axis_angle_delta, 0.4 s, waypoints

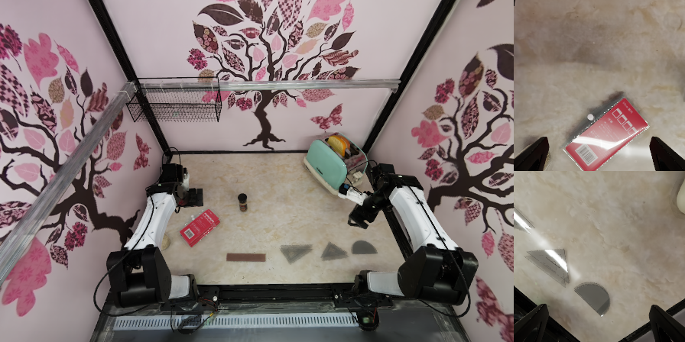R 243 -317 173, 15 15 -98, 74 -67 1, 91. L 327 337 165, 45 4 -89, 8 -100 0, 92. Camera -129 64 881, 64 -1 -76, -2 -100 -1

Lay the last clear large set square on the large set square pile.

right position: 0.4 -1.5 1.6; rotation: 0.57 -0.28 -0.77 2.8; gripper: 9.2
left position: 0.0 0.0 0.0; gripper: 9.2
